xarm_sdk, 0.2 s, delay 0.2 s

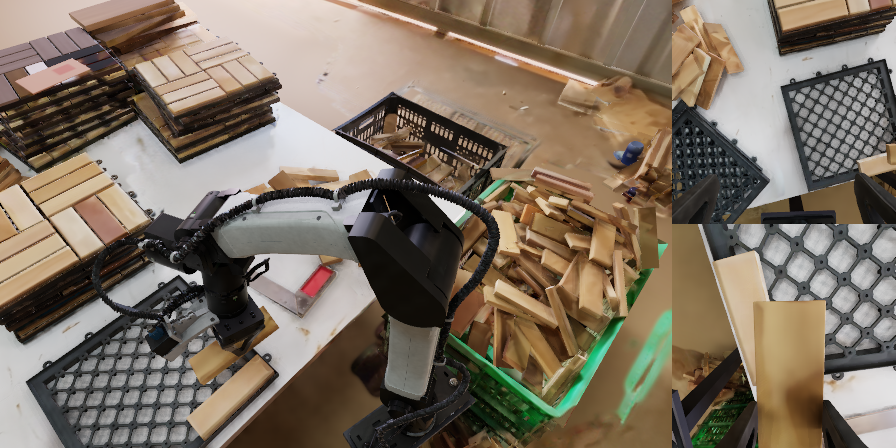R 226 -44 106, -7 13 -99, 100 4 -6, 44. L 275 266 303, 45 -3 -89, -2 -100 2, 94. Camera -124 -1 727, 55 -37 -74, -55 -83 0
right.set_servo_cartesian([226.4, -44.0, 105.6, -176.3, -7.5, 91.9])
right.set_gripper_position(398)
left.set_servo_cartesian([274.7, 265.6, 303.3, 178.4, -26.6, -0.4])
left.set_gripper_position(850)

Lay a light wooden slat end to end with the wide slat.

right.set_servo_cartesian([176.6, 79.9, 102.0, -178.5, -15.5, 97.6])
right.set_gripper_position(275)
left.set_servo_cartesian([274.6, 265.5, 303.4, 178.4, -26.6, -0.4])
